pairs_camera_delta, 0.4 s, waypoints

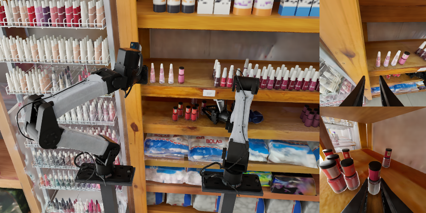R 232 13 1340, -75 -30 58, 65 -41 63, 27. L -79 -141 1059, 18 -28 94, 98 9 -16, 32. Camera 749, 0 -85 -53

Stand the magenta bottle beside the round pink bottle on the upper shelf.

R: position x=+32 y=+59 z=-123 rotation rx=-1.3 ry=+2.6 rz=+1.3 grip=-10 | L: position x=+0 y=+0 z=+0 rotation rx=-0.1 ry=+0.0 rz=+0.1 grip=+1
